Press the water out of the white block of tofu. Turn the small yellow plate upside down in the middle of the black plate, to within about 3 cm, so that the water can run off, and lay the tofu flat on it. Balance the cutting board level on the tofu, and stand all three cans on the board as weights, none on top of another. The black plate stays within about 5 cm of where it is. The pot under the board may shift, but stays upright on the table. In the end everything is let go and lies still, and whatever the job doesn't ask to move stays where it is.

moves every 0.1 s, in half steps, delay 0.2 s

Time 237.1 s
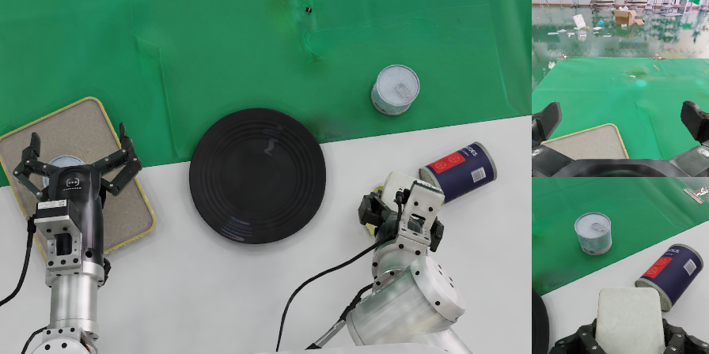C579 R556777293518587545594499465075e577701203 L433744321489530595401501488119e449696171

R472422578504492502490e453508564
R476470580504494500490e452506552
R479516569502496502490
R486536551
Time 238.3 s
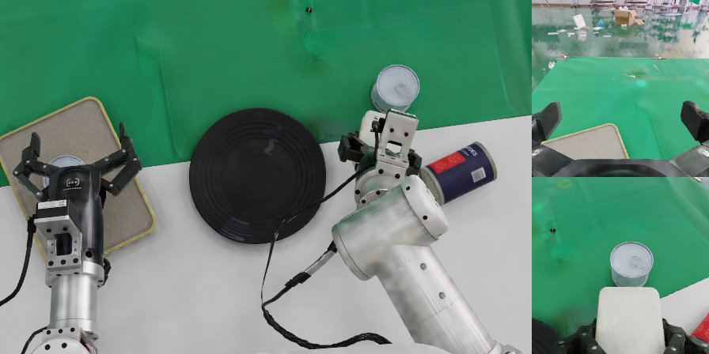C579 R547784321513586549596501474075e567701221 L433744321489530595401501488119e449696171

R495528508
R498526502
R496520502
R498516502
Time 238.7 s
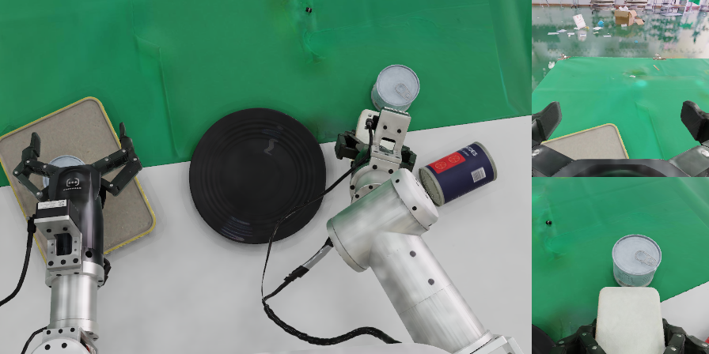C579 R547790322513587548597500474075e566701223 L433744321489530595401501488119e449696171

R496516502
R498516502
R496514502
R496510502
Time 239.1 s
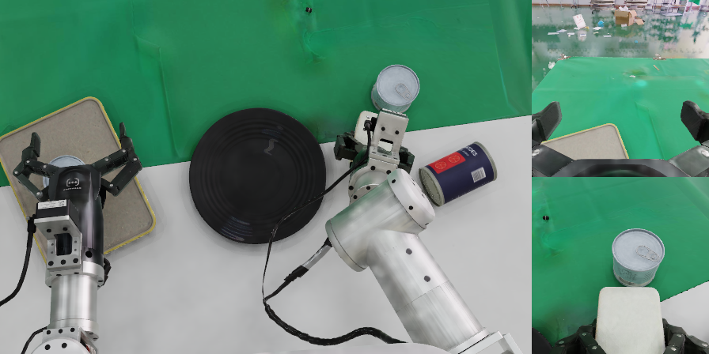C579 R547793323513587548597500474075e565701224 L433744321489530595401501488119e449696171

R496506502
hold
hold
hold
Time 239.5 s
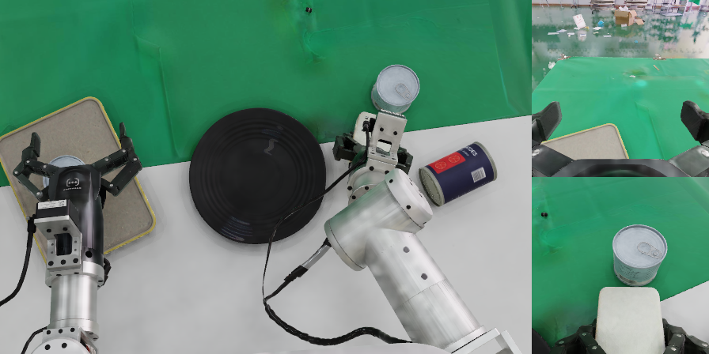C579 R547795323513587548597500474075e565701224 L433744321489530595401501488119e449696171

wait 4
R500498500500498500522
R500498500500498500522
R501458486502500500518
R500420472504500500506
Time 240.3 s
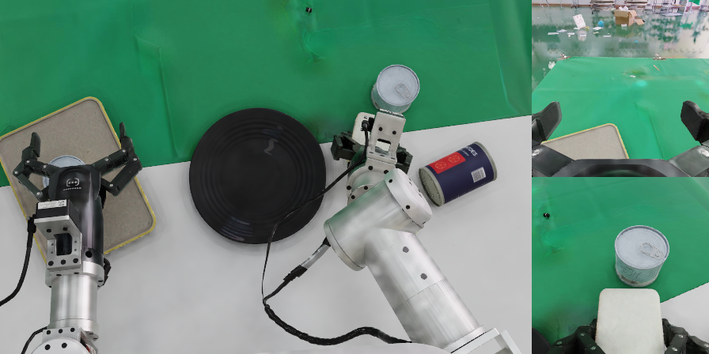C579 R546794324512587549597500475090e566701222 L433744321489530595401501488119e449696171

R502440452514496499524
R511478435524492496523
R510510427514492495517
R508516426514492495506e545490419
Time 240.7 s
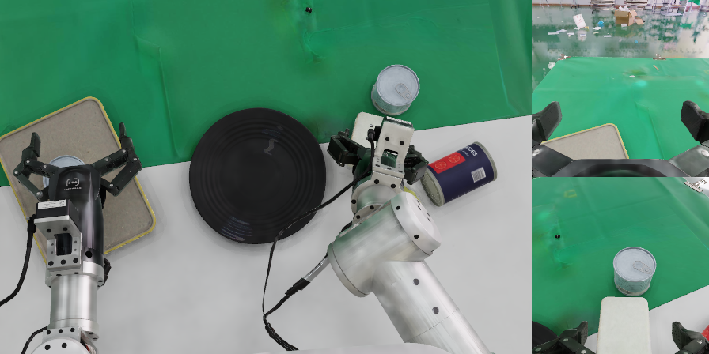C579 R548781317513580559597501477113e570701212 L433744321489530595401501488119e449696171

R513510433524494496500e545482409
R508524428514492495500
R508526426512492495500
R515516437520494496500
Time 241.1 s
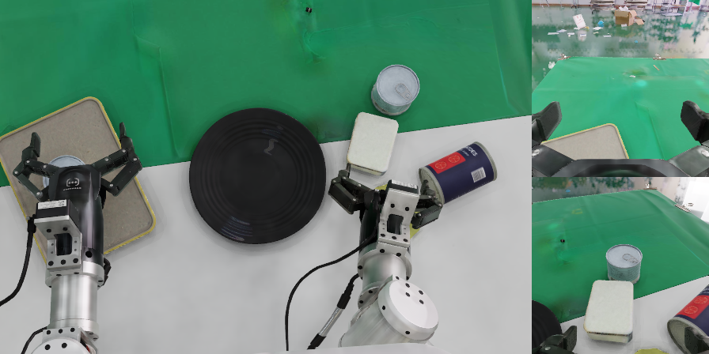C579 R550783305513570570598501481119e577699194 L433744321489530595401501488119e449696171

R514530425512494495500
R510524451504496496500
R509516465504496496500
R508506471508496497500
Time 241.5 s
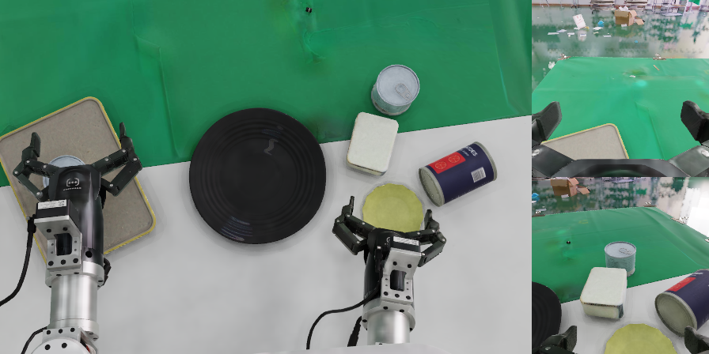C579 R552785296512560579599502484119e580696184 L433744321489530595401501488119e449696171

R511516463506496496500
R510512471506498496500
R510510475504498496500
R508508479502498496500
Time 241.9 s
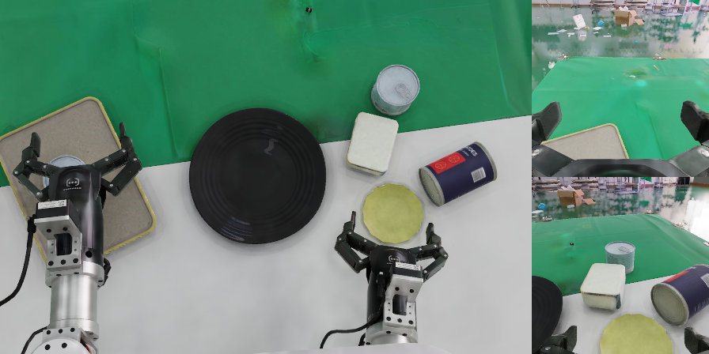C579 R553785292511554584599502486119e581695182 L433744321489530595401501488119e449696171

R508508479502498496500
R508506481504498498500
R510508481504498498500
R507506487
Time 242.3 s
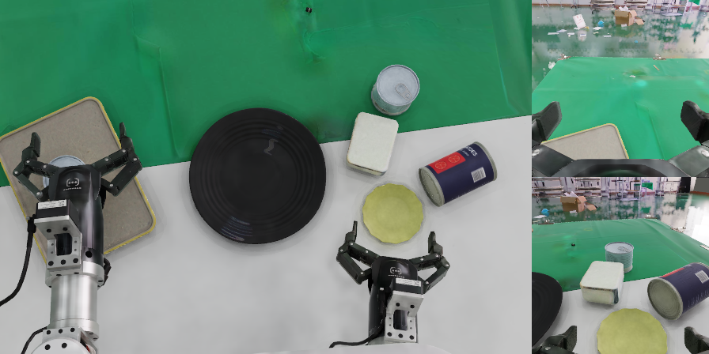C579 R553786288510551586599501488119e582695182 L433744321489530595401501488119e449696171

R505504492
R504500496
R504500498
R504500498
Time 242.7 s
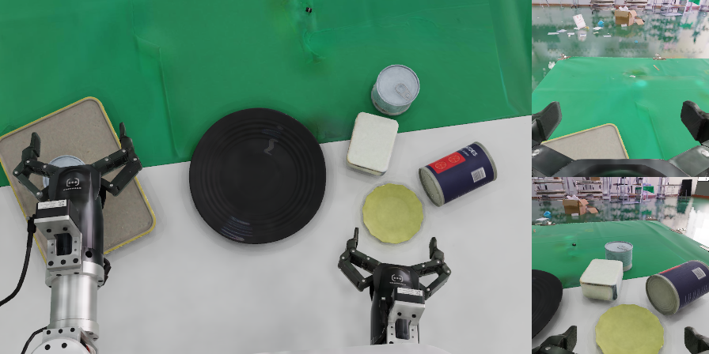C579 R554786287510550586599501488119e582694182 L433744321489530595401501488119e449696171

R504500496
R504500498
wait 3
R504522520
R507544541
R505532541
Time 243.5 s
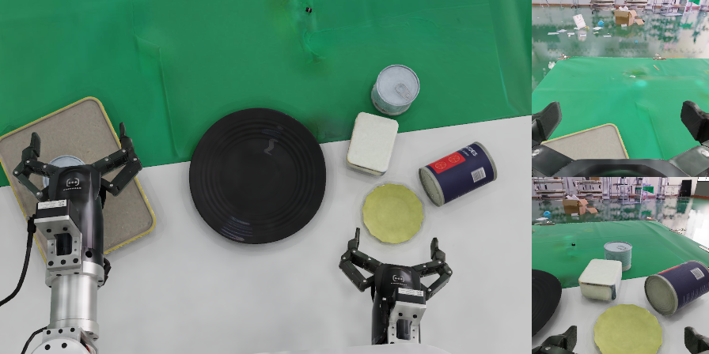C579 R555788287510550586599501488119e582695184 L433744321489530595401501488119e449696171

R501528536
R501536536
R499526532
R500516520
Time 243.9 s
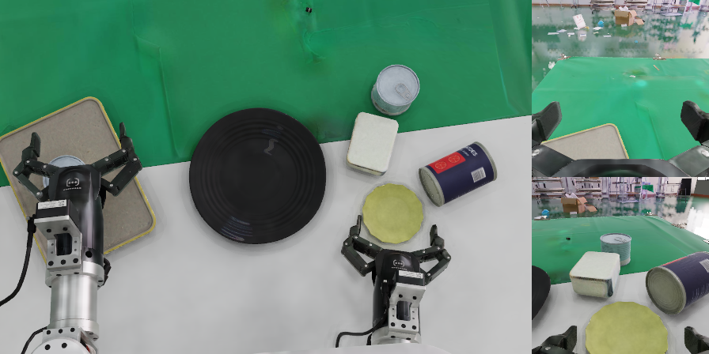C579 R556796295510550586599501488119e579698191 L433744321489530595401501488119e449696171

R497508510500500500469
R498502506500502500469
R496500504500500500474
R500502498500502500484
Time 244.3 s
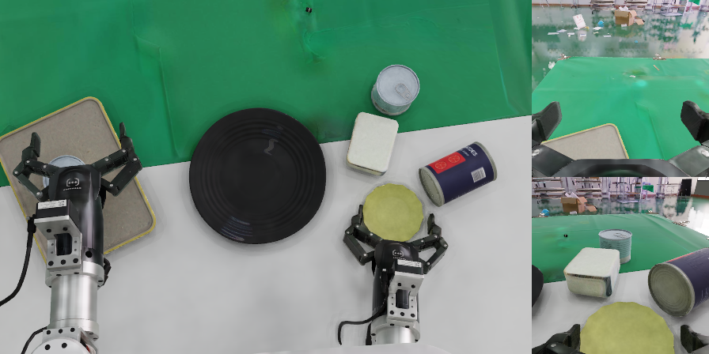C579 R556797298510550586599500488105e577700195 L433744321489530595401501488119e449696171

R498498500500500500484
R498498500500500502484
R500472500
R500446498
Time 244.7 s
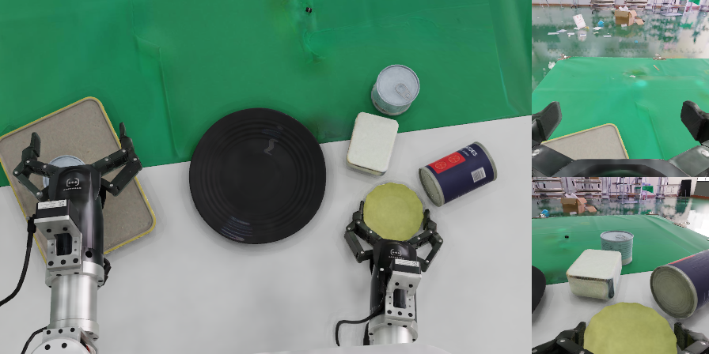C579 R556797298510550586599500488105e578699193 L433744321489530595401501488119e449696171

R500416500
R500400500
R498390502
R498390502
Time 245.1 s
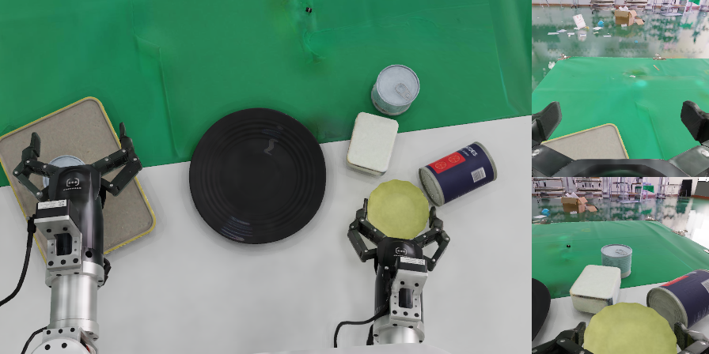C579 R556782297511550586599499488105e583695186 L433744321489530595401501488119e449696171

R500434502
R502476502
hold
hold
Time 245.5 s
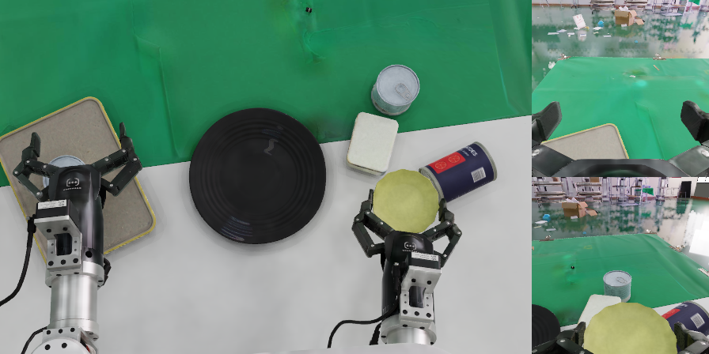C579 R556768297510550586599501488105e587692179 L433744321489530595401501488119e449696171

hold
R502500500495478459490
R502500500490454419490
R496500502489446411490
R498500502489446411490
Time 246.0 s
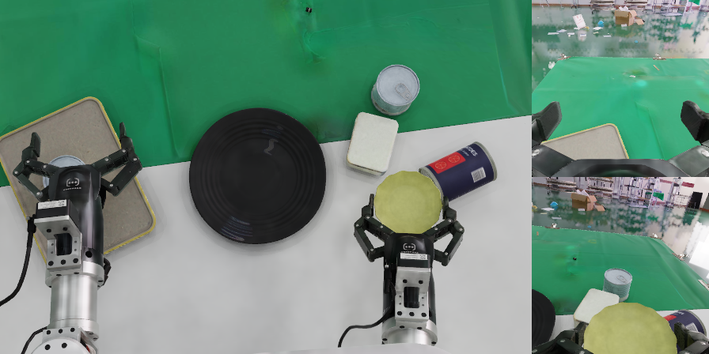C579 R556769297511550586595470506105e588692180 L433744321489530595401501488119e449696171

R498498504489448411490
R498498504489448411490e501502508
R496498504489448411490e504502506
R498500502489448411490
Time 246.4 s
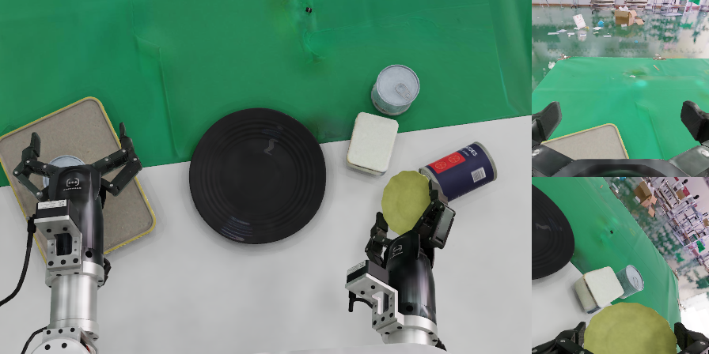C579 R556769297511550586543420542105e591692183 L433744321489530595401501488119e449696171

R498500502489448411490
R498498502489446411490
R496500502489446411490
R498498504491448413490
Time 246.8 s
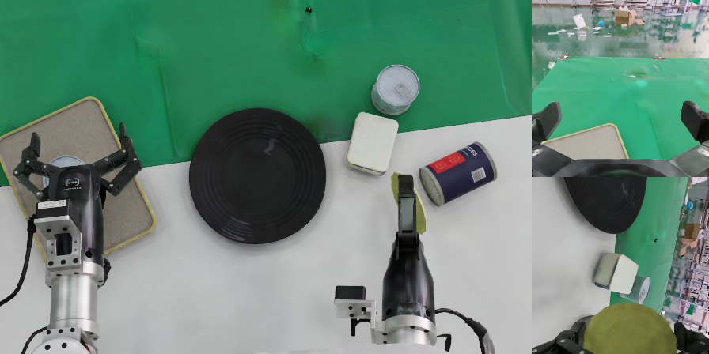C579 R557769297511551585464422551105e592692185 L433744321489530595401501488119e449696171

R469504514496460444504
R442508523500472476500
R446506520501482490500
R446506520503482490500e483512513
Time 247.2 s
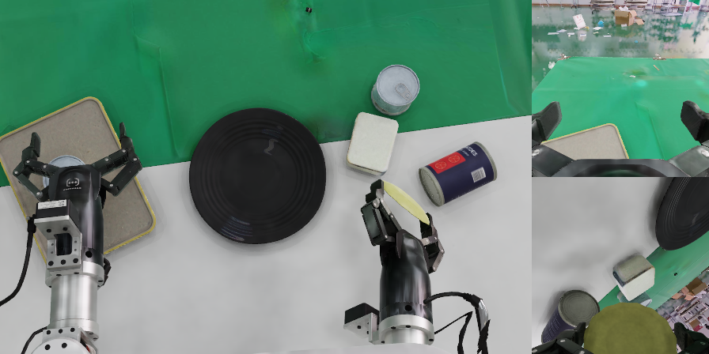C579 R551770299507550587421450535105e593693189 L433744321489530595401501488119e449696171

R436510523501474484500
R450508518501482490500
R450504520503482490500
R434510521501474484500
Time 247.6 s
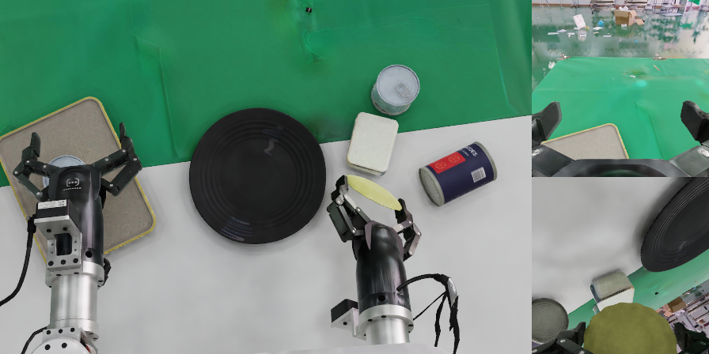C579 R541771303499549587413457523105e590695193 L433744321489530595401501488119e449696171

R450506518501482488500
R452504520503482490500
R436510523501474486500
R452506520501482490500
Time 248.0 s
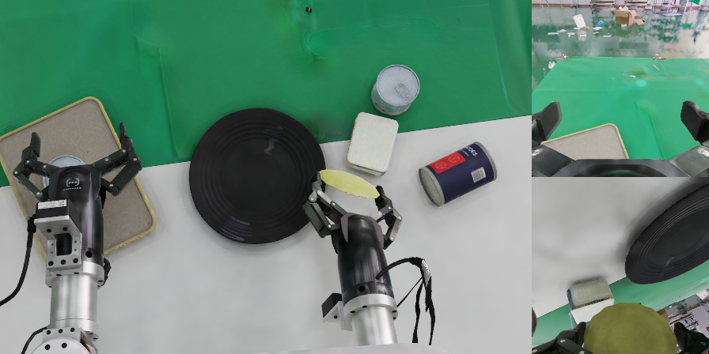C579 R531773306491548587406466509105e588697198 L433744321489530595401501488119e449696171

R452502520503482490500
R436508521503474484500
R450504518501482490500
R452504520501482490500
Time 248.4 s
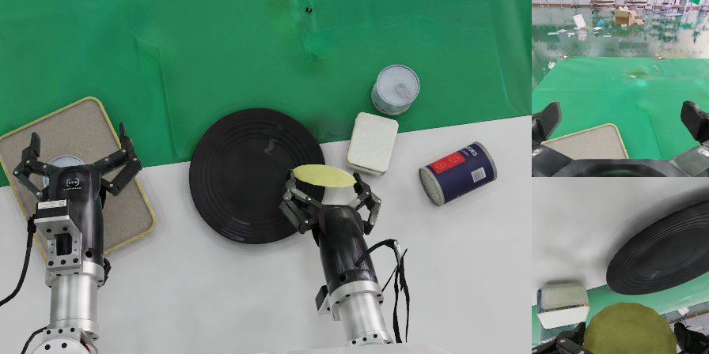C579 R519775310481549585403476492105e586698203 L433744321489530595401501488119e449696171

R436508523503476484500
R450502520503482490500
R450504518501482490500
R440510521501476484500
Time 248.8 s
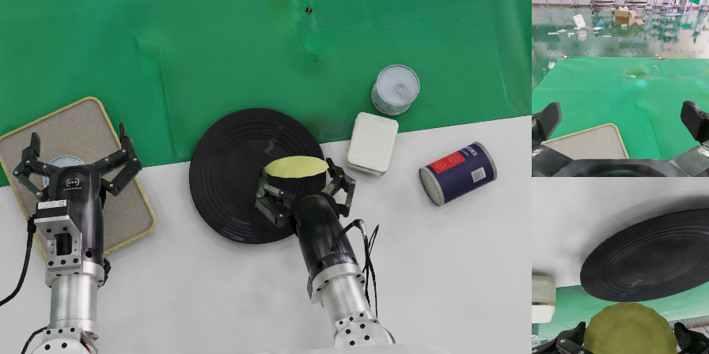C579 R509777313474550582403484479105e583700210 L433744321489530595401501488119e449696171

R448500522503482490500
R450504522503482490500e491494565
R438516521501476484500e485490583
R448502526505478486500
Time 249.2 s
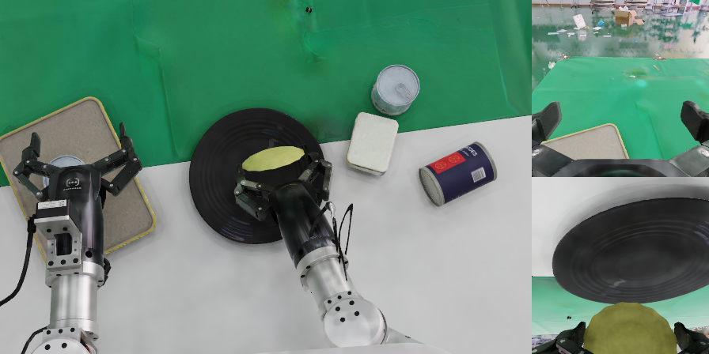C579 R499780315468554578406492466105e580700217 L433744321489530595401501488119e449696171

R471520510502488494500
R488544495500494496500
R497538492
R503524484
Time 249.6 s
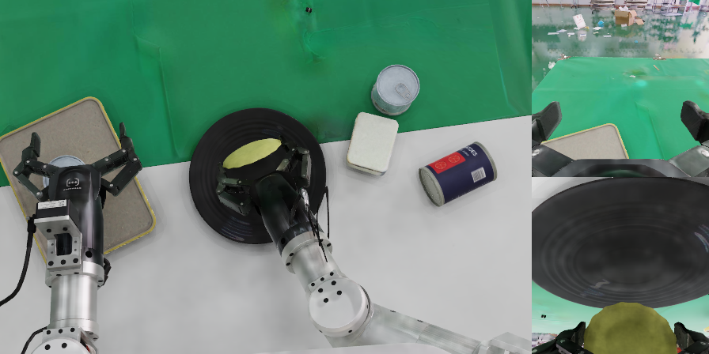C579 R492784318463554575410500456105e578699225 L433744321489530595401501488119e449696171

R508516479
R508516479
R509518483
R509522485
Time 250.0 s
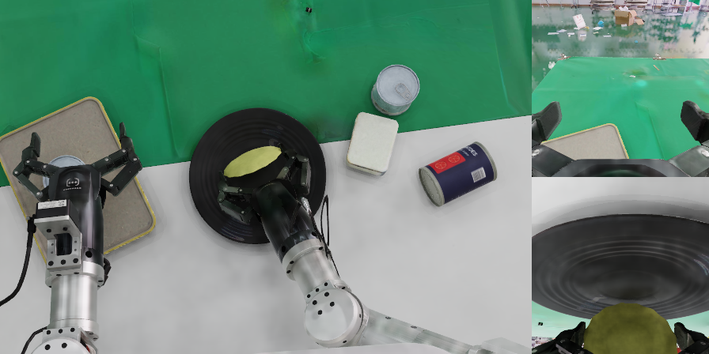C579 R493787316463554576410500456105e576700224 L433744321489530595401501488119e449696171

R509524485
R507516489498500500490
R505514492e495504482
R505516492500500500504e491504481
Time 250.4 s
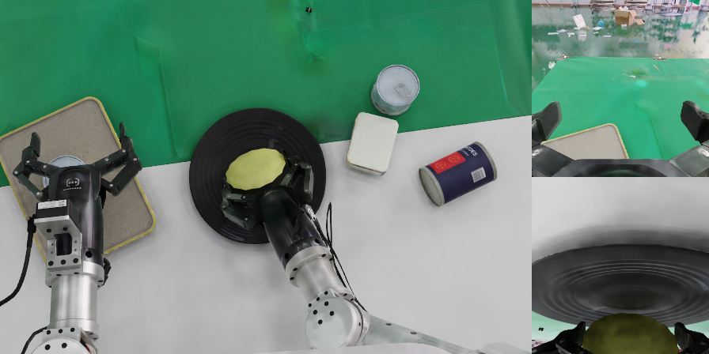C579 R494790314463554575410500456105e576700223 L433744321489530595401501488119e449696171

R507520489
R507520489
R504512494
R502506496
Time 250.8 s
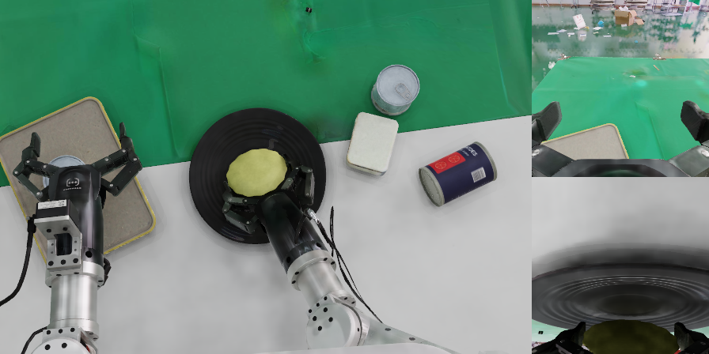C579 R495792312463554576410500456105e575700221 L433744321489530595401501488119e449696171

hold
hold
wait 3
R500502498500500500514
R500500498500500498514
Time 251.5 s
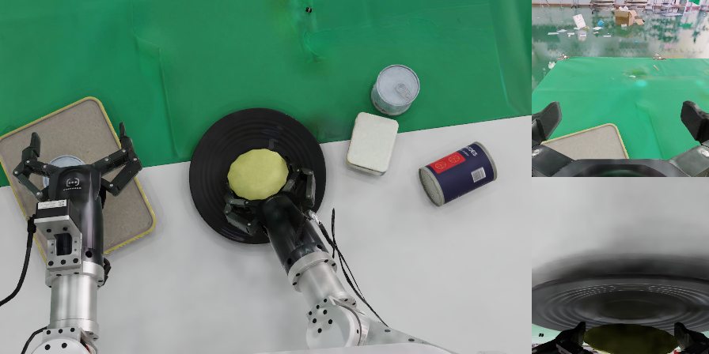C579 R495792312463554576410500456105e575701220 L433744321489530595401501488119e449696171

R515460487498504500511
R530420478498508502505
R551436492500520504490
R562470505498528502489
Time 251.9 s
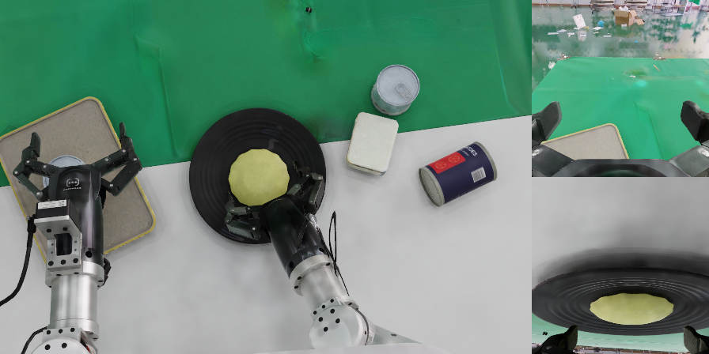C579 R499786309466556576409501458119e578700218 L433744321489530595401501488119e449696171

R556492506496522500491e511496511
R551492510498522500500e510496523
R563490519500526498500
R547492514500522500500
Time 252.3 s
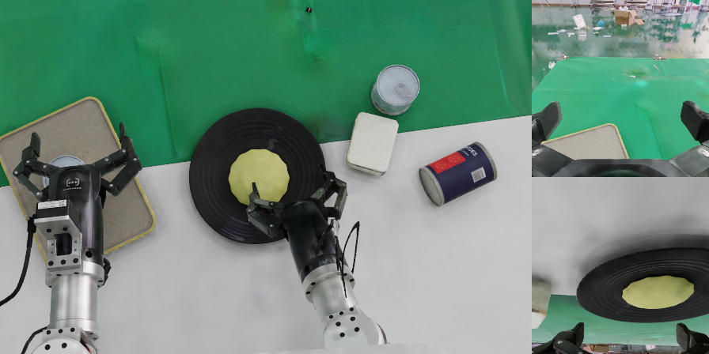C579 R512783310480557580403500476108e583700214 L433744321489530595401501488119e449696171

R549494510498522500500
R563498509496528500500e499500516
R551496510498522500500e500498524
R545488518500520500500
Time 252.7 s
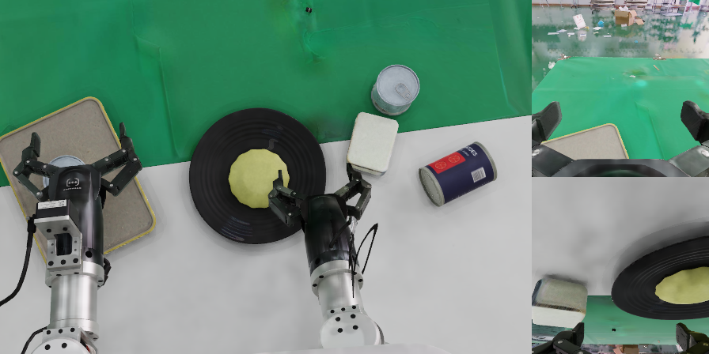C579 R525783312496559580400499496108e582700215 L433744321489530595401501488119e449696171

R555492514498524500500
R551492514498522500500
R525496508498512500500e500496522
R521496508500510500500e502496526
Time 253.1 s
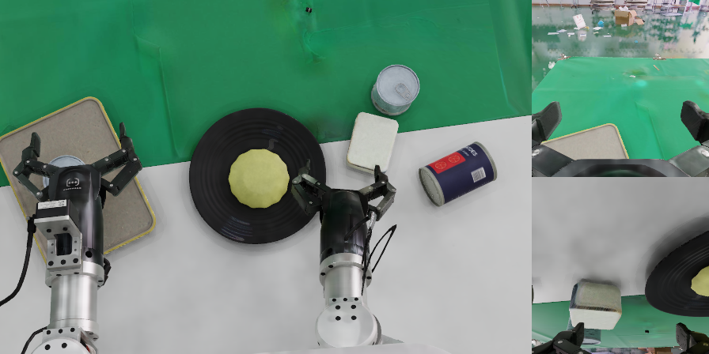C579 R535782314508560579401500511108e581700218 L433744321489530595401501488119e449696171

R525492514500510498500
R529496510498510498500
R521494510500508500500
R515496507500506500500
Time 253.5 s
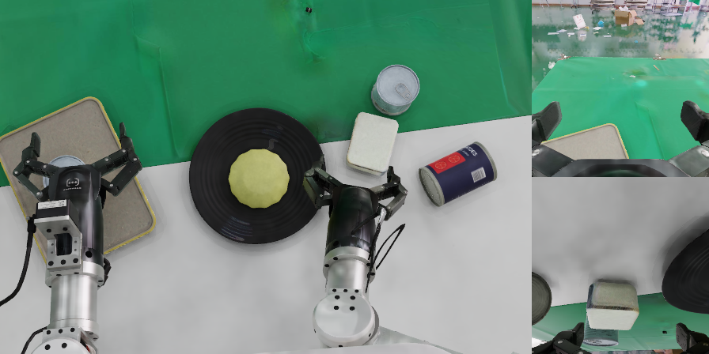C579 R540782315515561578402500519108e581699220 L433744321489530595401501488119e449696171

R514496505500506500500e501496518
R514496505500508500500e500496520
R513494509
R513496507500506500500
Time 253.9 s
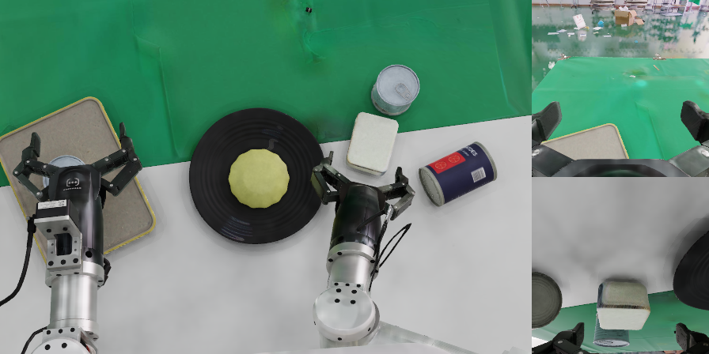C579 R544781315519562577403500524108e581699222 L433744321489530595401501488119e449696171

R510498505
R502496506
R502498504
R502498504
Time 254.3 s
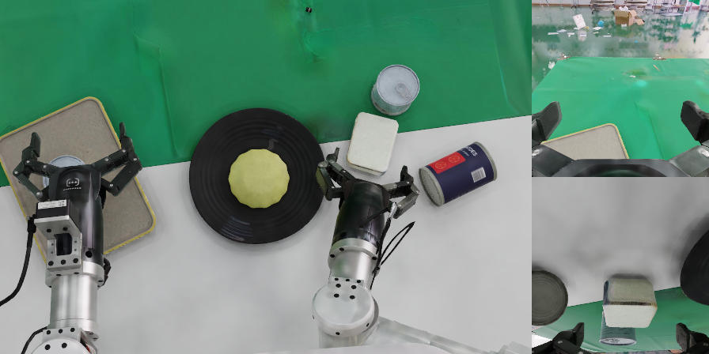C579 R545781316520562576403500526108e581699223 L433744321489530595401501488119e449696171

R500498504
hold
hold
hold
hold
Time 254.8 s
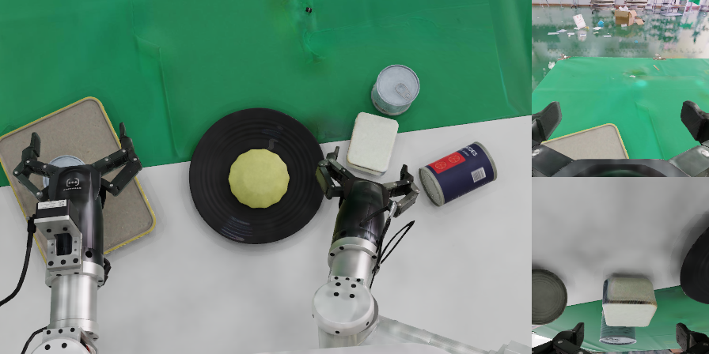C579 R545781316520562576403500526108e580699224 L433744321489530595401501488119e449696171

R504520520
R509542541500502498500
R509528533
R508524527500500498482
R508536531500500500482
R510534529500500500486
